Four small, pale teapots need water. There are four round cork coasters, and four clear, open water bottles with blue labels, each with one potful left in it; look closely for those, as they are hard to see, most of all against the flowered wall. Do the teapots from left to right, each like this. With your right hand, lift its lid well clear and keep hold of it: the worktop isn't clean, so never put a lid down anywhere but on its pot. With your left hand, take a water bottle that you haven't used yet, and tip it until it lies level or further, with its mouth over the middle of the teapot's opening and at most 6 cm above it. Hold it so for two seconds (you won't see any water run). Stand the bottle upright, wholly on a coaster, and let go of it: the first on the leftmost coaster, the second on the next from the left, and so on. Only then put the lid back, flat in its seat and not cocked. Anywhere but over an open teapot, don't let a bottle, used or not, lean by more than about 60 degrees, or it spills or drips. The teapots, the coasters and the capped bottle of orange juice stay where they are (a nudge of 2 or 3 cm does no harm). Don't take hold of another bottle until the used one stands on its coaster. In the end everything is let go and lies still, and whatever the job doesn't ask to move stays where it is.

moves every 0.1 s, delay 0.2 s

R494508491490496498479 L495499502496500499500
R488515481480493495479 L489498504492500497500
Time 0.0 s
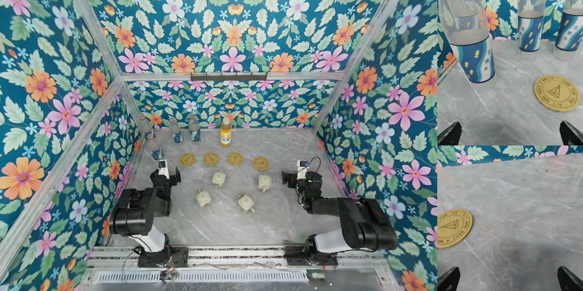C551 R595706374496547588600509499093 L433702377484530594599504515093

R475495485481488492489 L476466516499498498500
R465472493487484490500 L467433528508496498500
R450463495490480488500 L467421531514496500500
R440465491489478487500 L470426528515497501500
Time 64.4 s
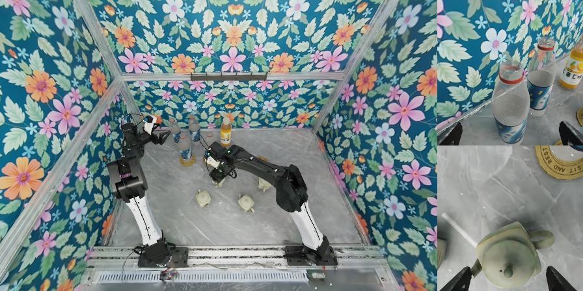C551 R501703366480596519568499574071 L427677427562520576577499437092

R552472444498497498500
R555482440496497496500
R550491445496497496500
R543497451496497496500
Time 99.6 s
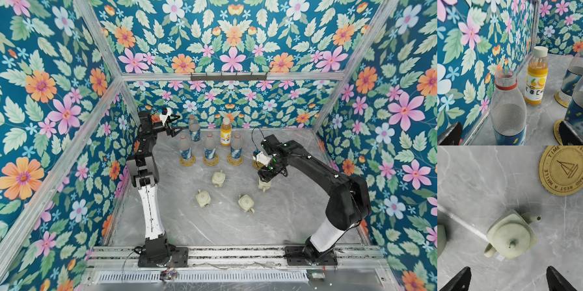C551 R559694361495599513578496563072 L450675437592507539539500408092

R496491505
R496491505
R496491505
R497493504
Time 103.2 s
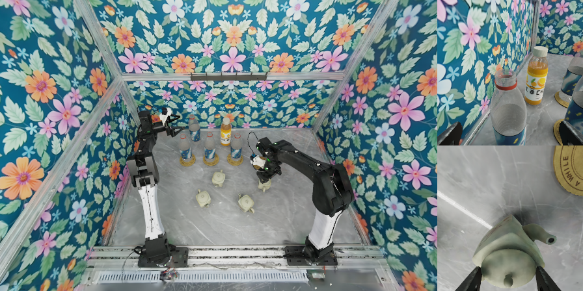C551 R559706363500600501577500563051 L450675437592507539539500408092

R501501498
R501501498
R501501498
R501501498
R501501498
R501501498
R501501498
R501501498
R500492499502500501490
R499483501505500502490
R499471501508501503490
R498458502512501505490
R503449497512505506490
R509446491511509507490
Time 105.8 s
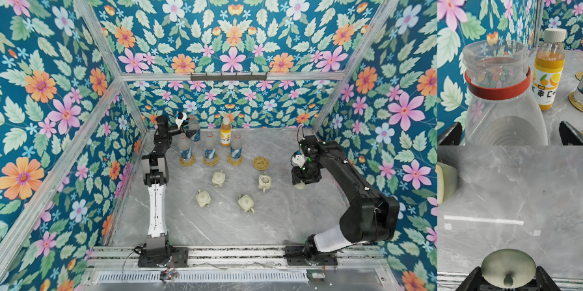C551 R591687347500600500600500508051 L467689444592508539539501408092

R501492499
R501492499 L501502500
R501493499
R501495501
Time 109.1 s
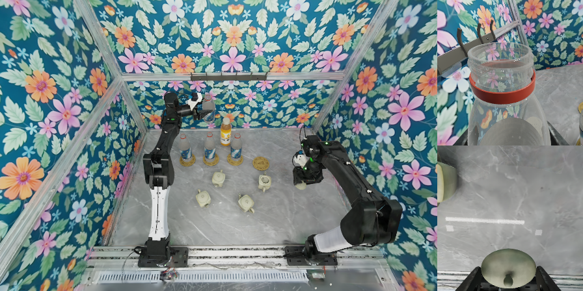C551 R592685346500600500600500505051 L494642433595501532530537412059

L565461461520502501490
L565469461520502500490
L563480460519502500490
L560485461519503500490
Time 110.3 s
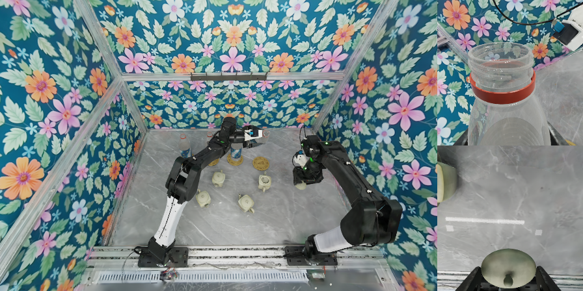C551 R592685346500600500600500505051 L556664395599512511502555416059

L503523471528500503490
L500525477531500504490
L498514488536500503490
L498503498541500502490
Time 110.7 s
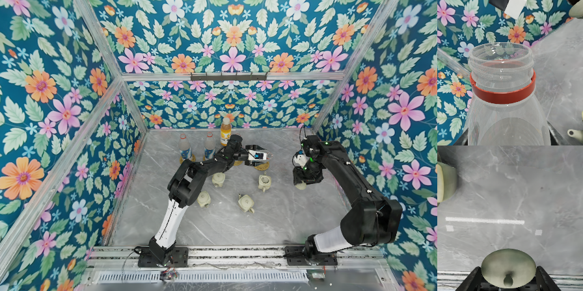C551 R592685346500600500600500505051 L560689381596525509491563423059

L497498507542499502490
L497498511543499503490
L498494513545499503490
L499493513545499504490
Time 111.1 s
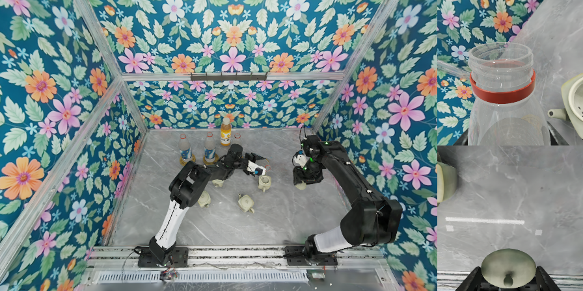C551 R592685346500600500600500505051 L559695380595527515485581444059

L499493511544500505490
L499491510543499505490
L499488506540500504490
L500487503537500503490
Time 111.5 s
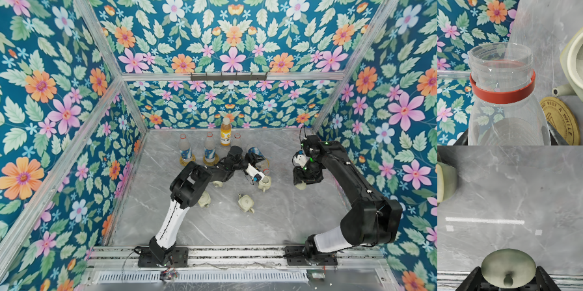C551 R592685346500600500600500505051 L558697382593527524478595478059

L501485499529500502490
L501484498523500500490
L501482499516500498490
L500479501512500497490
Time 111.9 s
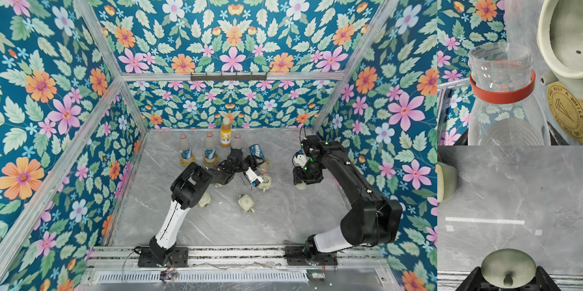C551 R592685346500600500600500505051 L558699382591527530470595505059

L500478502509500495490
L500478502508500495490
L500478501507500495490
L500480501506500495490
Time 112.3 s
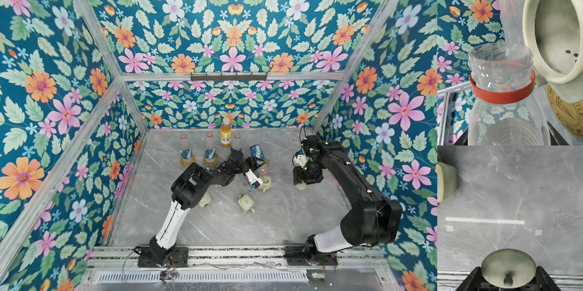C551 R592685346500600500600500505051 L558699382591527532468594512059

L500482501504500496490
L500484501503500497490
L500486501502500498490
L499489500
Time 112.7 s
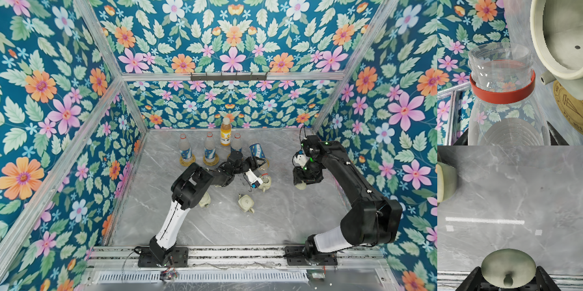C551 R592685346500600500600500505051 L558697382592523533471594515059

L499492500
L499497500
L499502500
L500504500
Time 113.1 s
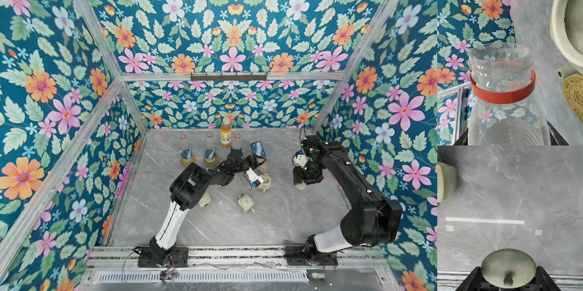C551 R592685346500600500600500505051 L559693382592521533473595518059

L500504500
L500504500
L500504500
L500504500
L500504500
L500504500
L500503500
L500504500
L500503500
L500503500
L500503500
L500503500
L500502500
hold
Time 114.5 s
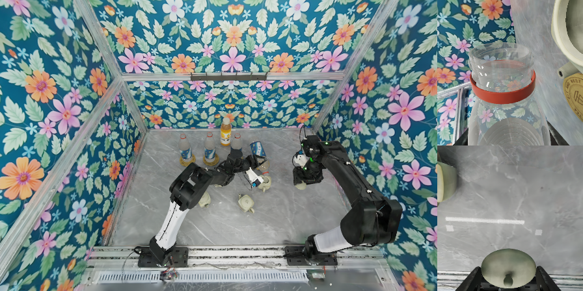C551 R592685346500600500600500505051 L558693382592521533472595517059

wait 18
L500504497485501498490
L500506494470501496490
L501501494462501493490
L503492494461502491490
L503484496462501490490
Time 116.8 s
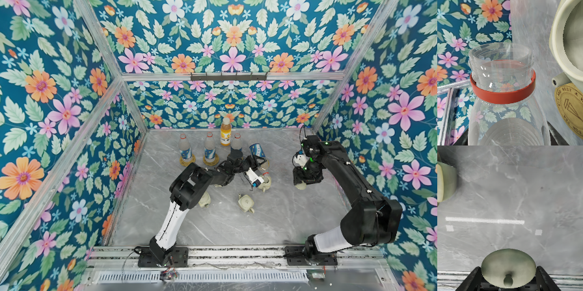C551 R592685346500600500600500505051 L559696381592524530474596502059

L502483496462501490490
L501483493461501491490
L502483489460502491490
L502475491460501491490
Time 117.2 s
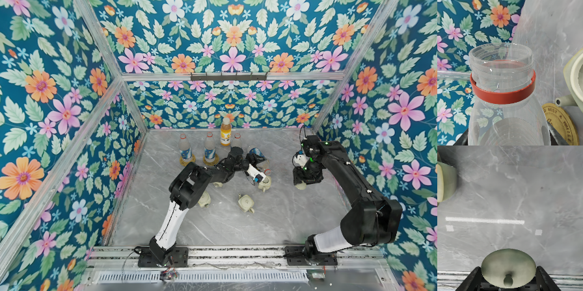C551 R592685346500600500600500505051 L559695379594526521482592466059

L502467494460499490490
L502449507464493486490
L501434519468488482490
L501431527471481479490
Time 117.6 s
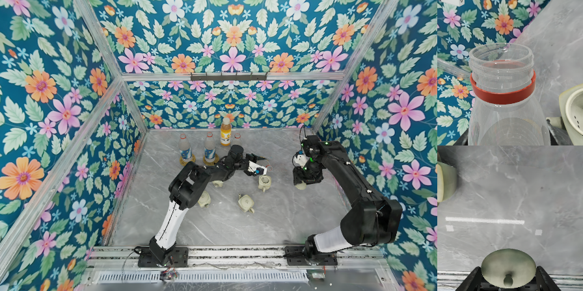C551 R592685346500600500600500505051 L560693378596526514490572432059

L501430533476475477490
L500437536481470475490
L500442536484466474490
L500449533486464474490
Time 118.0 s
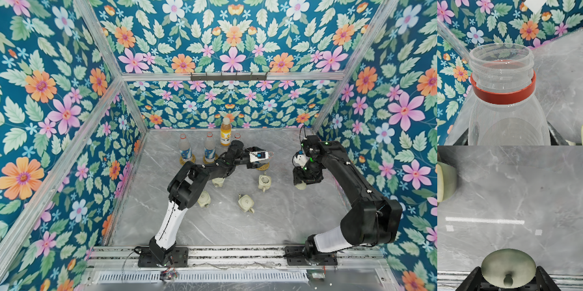C551 R592685346500600500600500505051 L560684385595519525514546412059

L501456529488464473490
L500466527489465474490
L498475528490465475490
L499487526491469479490
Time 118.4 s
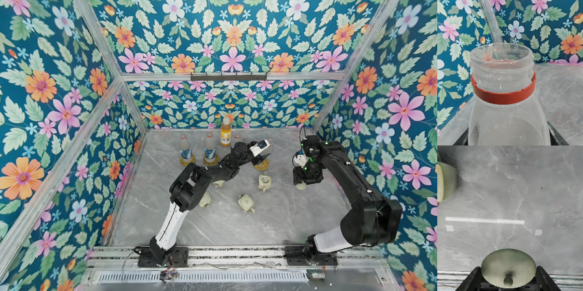C551 R592685346500600500600500505051 L561678393584511553549524416059

L500497523492473482490
L502506517495480487490
L503510513497485491490
L501502509500491494490
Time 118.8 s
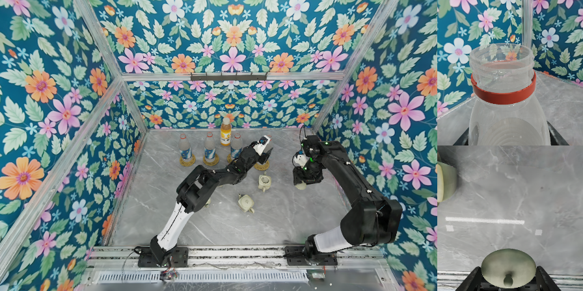C551 R592685346500600500600500505051 L563679398568507573573506432059

L500492507502494495490
L500483504504496495490
L501480503505497495490
L501482502505498496490
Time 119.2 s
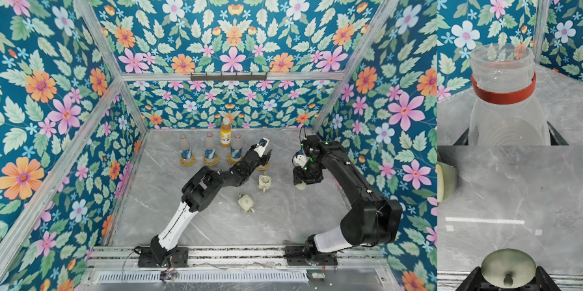C551 R592685346500600500600500505051 L563685400562509578579500438059

L502482502505498496490
L502484501505499497490
L502488500504499498490
L502495499
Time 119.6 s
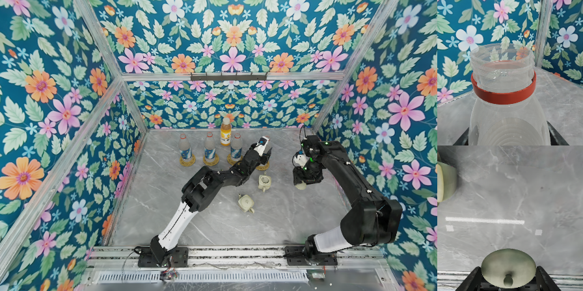C551 R592685346500600500600500505051 L563683401560507579580499439059

hold
hold
L500503500
L500503501
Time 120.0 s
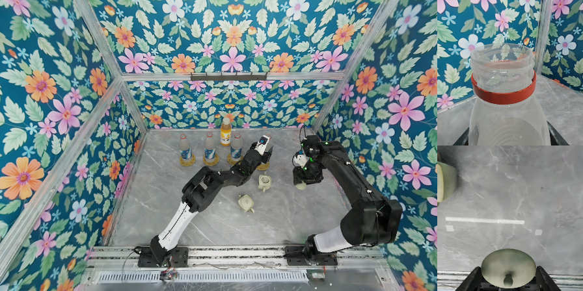C551 R592685346500600500600500505051 L563680401560503580580499440059

L500503501
L499503501
L499502500
hold
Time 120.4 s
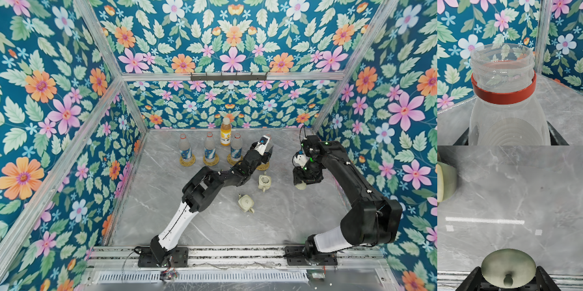C551 R592685346500600500600500505051 L563680401560503580580500440059

hold
L500505500
L500509501499501501490
L500514501498501501490
L500517501497501502490
L500516501498500502490
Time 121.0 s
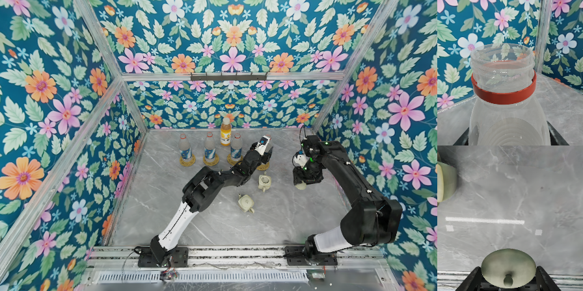C551 R592685346500600500600500505051 L564682401560504580580500440059

L499515501
L499513501498500501490
L500510500
L499506500
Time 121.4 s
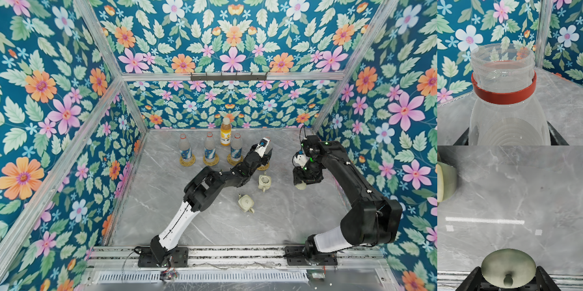C551 R592685346500600500600500505051 L564686401560506580580501440059

L499504500
L499504500
L499505500
L499505500
L499504500
L499504500
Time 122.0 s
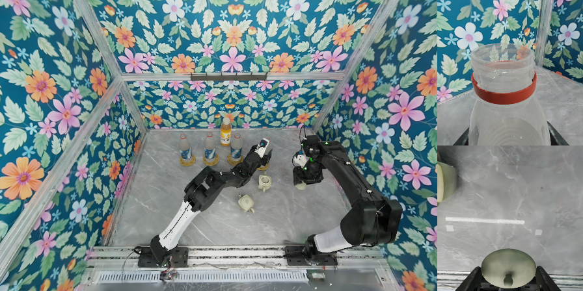C551 R592685346500600500600500505051 L564687401560506580580501440059

L499504500
L499504500
L499504500
L499504500
L500504499
L500504499
L500504500
L499504500
L499504500
L500504499
L500504499
L500504500
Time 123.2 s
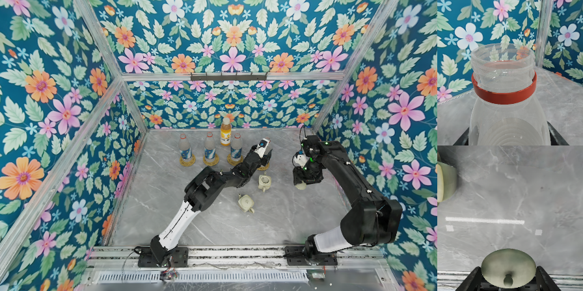C551 R592685346500600500600500505051 L564687401560506580580500440059

L499504500
L500503500
L500503500
L500503500
L500503500
L500503500
L500503500499500502535
L500503500499500502535
L500502500499500501522
L500498500
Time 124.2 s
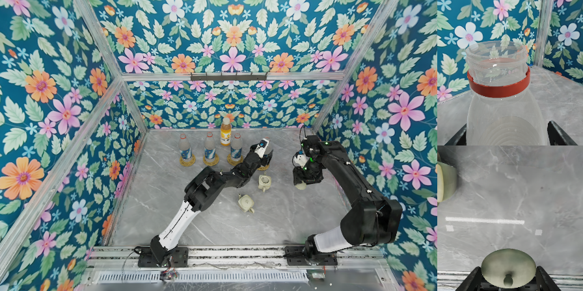C551 R592685346500600500600500505051 L564688401560507580580500440081

L500495500
L500494500
L490485488502500497500
L480475476504499496500
L467465458503501496500
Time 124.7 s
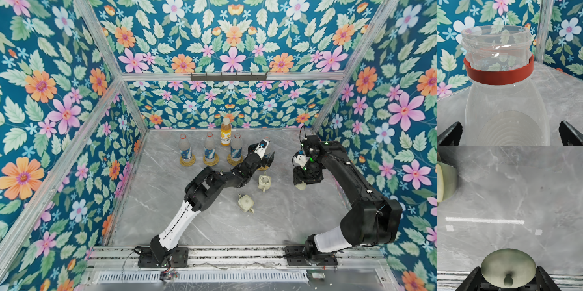C551 R592685346500600500600500505051 L563691401560510580580501440092

L464439447506504493500
R489499505499491500490 L457429446507506491500
R478497509499483500490 L452435450506508491500
R462496519499474500490 L441459463503506495500
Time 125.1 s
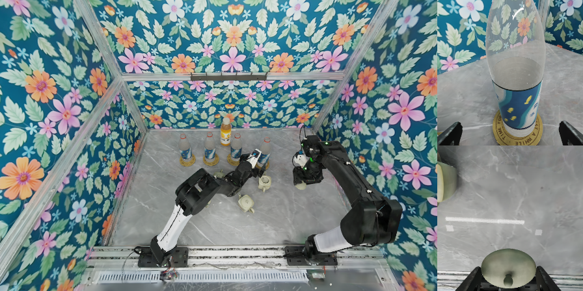C551 R592685346500600500600500506051 L550695387559520578579503439092

R451494526500468500490 L433479474501504498500
R445494531501467500490 L435486490501500498500
R444496531501467500490 L443485497502498498500
R449499531503472500490 L471479498504500496500
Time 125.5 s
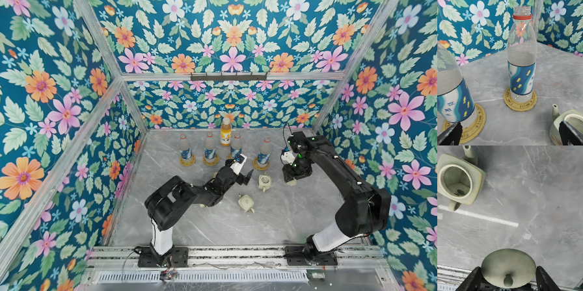C551 R580685352500600500595500531051 L530689375562522575577501436092

R455502530504477501490 L490476498505501496500
R468509519502484500490 L502477498506502496500
R478515511500488499490 L504479498506502496500
R487512505499492499490 L503479498506502496500
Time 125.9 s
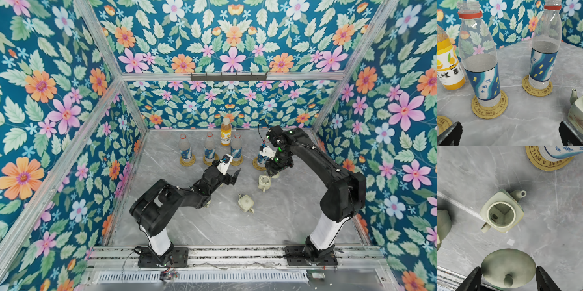C551 R564686361499600501583500556051 L517689375559524577579500439092

R493506504500495499490 L503479498506502496500
R496502504 L503480499505502497500
R496501503 L502484499504501498500
R496501503 L502491500
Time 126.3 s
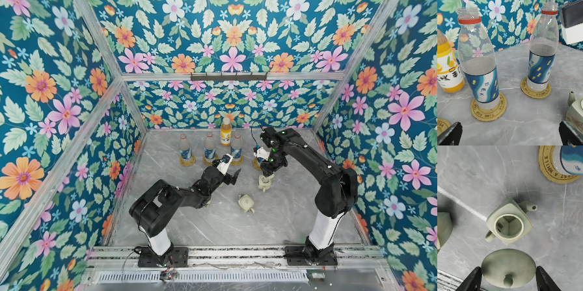C551 R560689362499600500579501562051 L518687375560522577579500438092

R496501503 L501498500
R497501503
R498500503
R499499503
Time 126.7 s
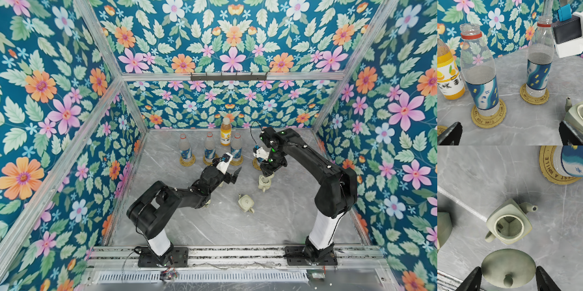C551 R560689362500600500578500563051 L518684374561518577578500438092

R499498502
R499498501
hold
hold
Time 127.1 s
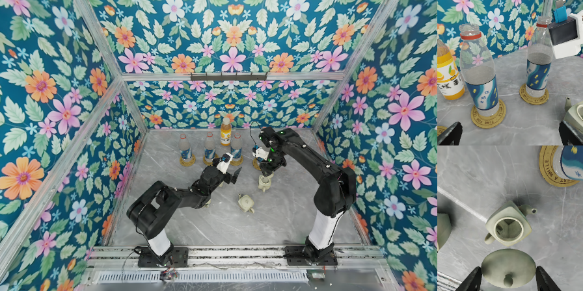C551 R560689363500600500578500563051 L518684374561518577578500438092

hold
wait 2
R499509500503500502490
R499518502507500503490
R499528500507500503490
